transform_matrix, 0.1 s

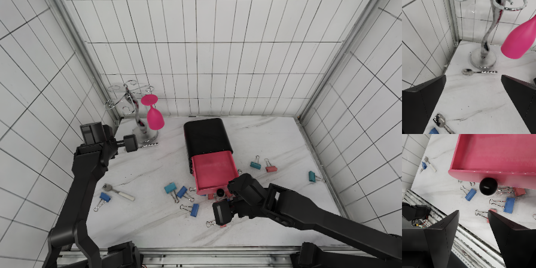R 157 -21 177, 27 55 -79, 40 -81 -42, 44. L 386 400 234, 76 19 -62, 24 -97 0, 86. Camera -41 58 802, 64 0 -77, 0 -100 0
right matrix: 0.876 0.401 0.269 0.157 0.204 -0.813 0.546 -0.021 0.437 -0.423 -0.794 0.177; gripper: 0.044
left matrix: 0.602 0.241 0.761 0.386 0.149 -0.971 0.190 0.400 0.785 -0.001 -0.620 0.234; gripper: 0.086

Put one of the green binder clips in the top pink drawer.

right matrix: 0.865 0.407 0.293 0.164 0.203 -0.818 0.538 -0.028 0.458 -0.406 -0.791 0.168
